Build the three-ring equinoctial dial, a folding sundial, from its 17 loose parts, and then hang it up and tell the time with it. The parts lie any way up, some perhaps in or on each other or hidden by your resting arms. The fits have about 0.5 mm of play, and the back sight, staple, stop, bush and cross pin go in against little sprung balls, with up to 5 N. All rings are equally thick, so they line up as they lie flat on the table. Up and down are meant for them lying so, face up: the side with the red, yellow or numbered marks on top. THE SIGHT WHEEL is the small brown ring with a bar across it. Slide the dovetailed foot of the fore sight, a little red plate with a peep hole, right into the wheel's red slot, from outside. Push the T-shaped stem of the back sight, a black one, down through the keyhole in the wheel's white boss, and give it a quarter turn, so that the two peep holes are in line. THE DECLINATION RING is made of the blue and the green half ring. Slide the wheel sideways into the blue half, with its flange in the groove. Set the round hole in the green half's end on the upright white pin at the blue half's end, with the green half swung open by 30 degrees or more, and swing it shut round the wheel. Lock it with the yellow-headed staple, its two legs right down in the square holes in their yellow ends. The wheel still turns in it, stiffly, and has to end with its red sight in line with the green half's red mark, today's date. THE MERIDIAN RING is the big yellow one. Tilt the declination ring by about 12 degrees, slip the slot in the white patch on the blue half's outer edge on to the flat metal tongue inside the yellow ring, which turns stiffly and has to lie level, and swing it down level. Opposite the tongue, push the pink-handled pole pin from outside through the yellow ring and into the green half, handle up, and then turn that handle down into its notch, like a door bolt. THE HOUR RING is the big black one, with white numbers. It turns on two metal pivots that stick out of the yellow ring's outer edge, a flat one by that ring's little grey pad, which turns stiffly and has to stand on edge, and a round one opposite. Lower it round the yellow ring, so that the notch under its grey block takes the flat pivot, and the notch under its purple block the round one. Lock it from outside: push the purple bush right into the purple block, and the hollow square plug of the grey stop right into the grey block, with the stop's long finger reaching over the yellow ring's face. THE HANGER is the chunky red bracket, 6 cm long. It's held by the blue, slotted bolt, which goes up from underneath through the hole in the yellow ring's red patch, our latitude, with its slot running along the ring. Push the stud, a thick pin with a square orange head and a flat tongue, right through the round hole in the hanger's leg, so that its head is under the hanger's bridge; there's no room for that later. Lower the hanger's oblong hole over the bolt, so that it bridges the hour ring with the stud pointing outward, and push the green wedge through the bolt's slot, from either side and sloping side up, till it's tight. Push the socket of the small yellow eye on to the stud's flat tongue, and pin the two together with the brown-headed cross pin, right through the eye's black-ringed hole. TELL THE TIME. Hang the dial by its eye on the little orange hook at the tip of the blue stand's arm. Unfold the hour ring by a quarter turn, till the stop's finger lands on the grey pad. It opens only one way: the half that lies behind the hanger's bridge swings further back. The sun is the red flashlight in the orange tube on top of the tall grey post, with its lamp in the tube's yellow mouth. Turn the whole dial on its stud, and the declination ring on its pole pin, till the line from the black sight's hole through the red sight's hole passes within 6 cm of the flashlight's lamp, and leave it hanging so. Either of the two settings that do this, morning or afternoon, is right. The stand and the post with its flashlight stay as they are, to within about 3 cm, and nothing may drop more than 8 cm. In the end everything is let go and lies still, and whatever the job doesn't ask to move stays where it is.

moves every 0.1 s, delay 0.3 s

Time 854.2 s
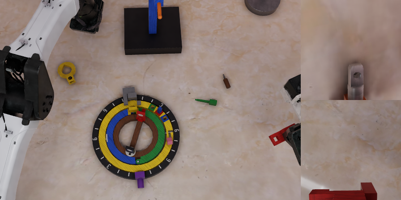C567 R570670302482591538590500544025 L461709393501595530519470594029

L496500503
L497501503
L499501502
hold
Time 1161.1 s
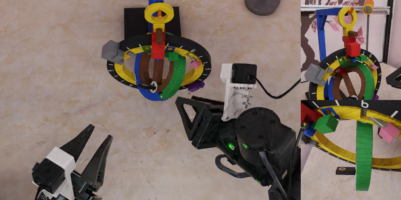C567 R516650311442540571574562526036 L482635291550486586587501450028

R501507499
hold
hold
hold
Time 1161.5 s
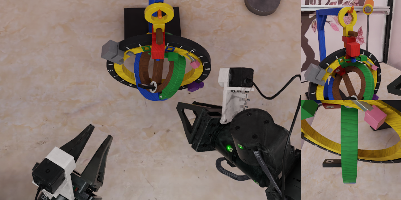C567 R517655310444545569577560524036 L482635291550486586587501450028

hold
hold
hold
hold
hold
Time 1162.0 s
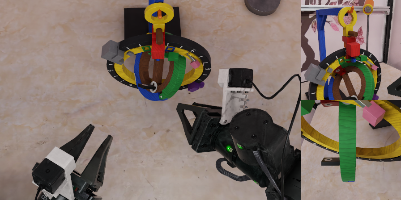C567 R517655310443546568577560523036 L482635291550486586587501450028

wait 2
R504496498505500497500 L507501501502504503508
R507494496509501494500 L513502503504507506508
R513488491515500491500 L522505509505510512500
R517485486519500488500 L529508511507513517500
R521485484521500485500 L533515514506516521500
R522486484522501483500 L534520514505519522500
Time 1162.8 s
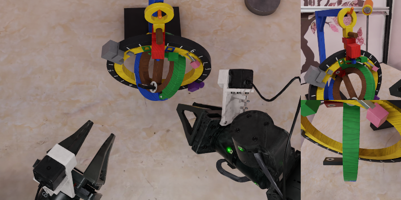C567 R517654310444545569577559525036 L482635292550486585586502449035

R522490486522501481500 L531525515503521522500
R523493487522502479500 L528526514501523520500
R523492487522502479500 L524529514499524519500
R523490487523502480500 L521532513496525518500
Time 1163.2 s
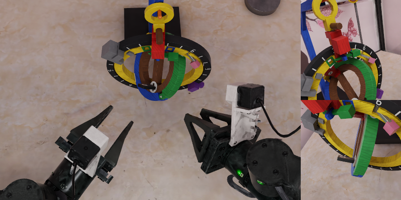C567 R520647303444536575580546538036 L489639300559493580580520443036

R523488487523502482500 L514534511494526516500
R522488487522503483500 L509534510491527514500
R518491491518503486500 L501533507489527510500
R516496495514504488500 L496532505487527507500
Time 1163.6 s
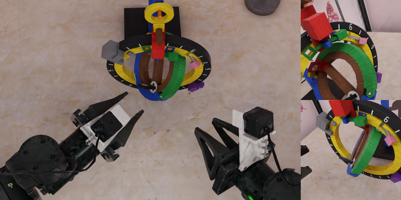C567 R524641295445525579583522551036 L494650310572510569563534430036

R514500500509505491500 L489528501486527502500
R510502502505504493500 L485524498485527498500
R507503503503503495500 L480516495485526493500
R506503503502503496500 L477510492485525489500
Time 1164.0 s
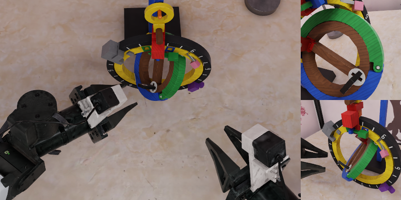C567 R528637291445517582584506555036 L490661319581527553546529416036

R505502502502502497500 L472504489487523485500
R505502502501502498500 L469501487488521483500
R504502502 L482498485492517487500
R503502501 L487498488494516489500
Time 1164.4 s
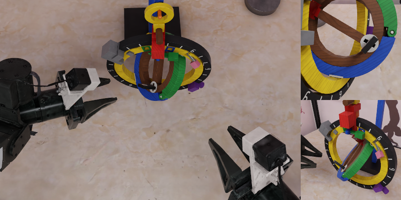C567 R528637291447517583584502554036 L481667323588530537534514407036

R502502500 L488499493494515490500
L494504505495516494500
L501508510496515498500
L508508503497514499500
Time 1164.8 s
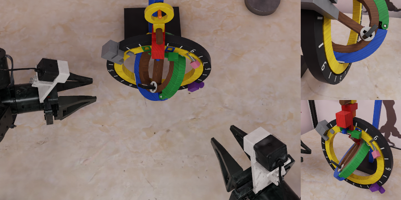C567 R529637291448517584585500553036 L472667324595522523524500403036

L508509498497513499500
L509509495496512499500
L510508498496511499500
L510507495496510498500
